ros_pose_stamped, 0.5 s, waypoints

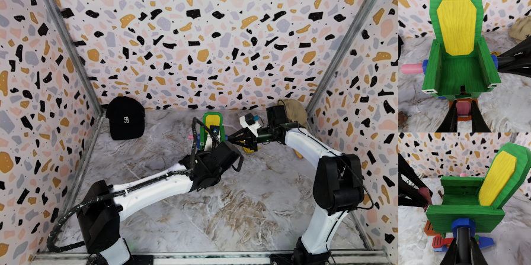R 387 -83 216, 4 96 -26, 100 -4 1, 13. L 320 -1 229, 83 -11 -55, -11 -99 3, 15. Camera -139 70 867, 65 -3 -76, -2 -100 3
right_pose: {position: {x: 0.3869, y: -0.0825, z: 0.2157}, orientation: {x: -0.571, y: -0.552, z: -0.439, w: 0.420}}
right_gripper: {position: 0.0135}
left_pose: {position: {x: 0.3203, y: -0.0012, z: 0.2289}, orientation: {x: 0.878, y: -0.042, z: 0.474, w: 0.039}}
left_gripper: {position: 0.0153}

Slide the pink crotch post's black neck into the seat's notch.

right_pose: {position: {x: 0.3868, y: -0.0825, z: 0.2158}, orientation: {x: -0.571, y: -0.552, z: -0.439, w: 0.421}}
right_gripper: {position: 0.0000}
left_pose: {position: {x: 0.3215, y: 0.0036, z: 0.2272}, orientation: {x: 0.874, y: -0.034, z: 0.484, w: 0.025}}
left_gripper: {position: 0.0000}
